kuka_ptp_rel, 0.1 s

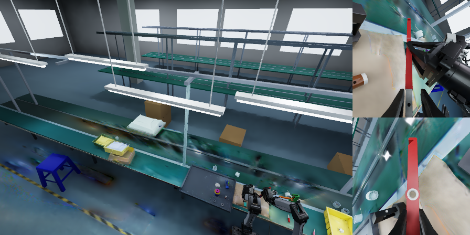R joints 33 107 64 -2 27 77, 435 3 97, 77 -2 -64, -53 -58 -62, 18. L joints 3 93 42 8 57 -18, 357 80 120, 42 -82 -39, -32 -54 78, 26. Camera -861 589 1754, 80 25 -54, 30 -95 0

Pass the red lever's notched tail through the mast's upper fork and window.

R: GRIP(0.0)
L: PTP_REL {A1 -0.25, A2 0.30, A3 0.11, A4 0.40, A5 -0.26, A6 -0.33}
L: GRIP(25.0)
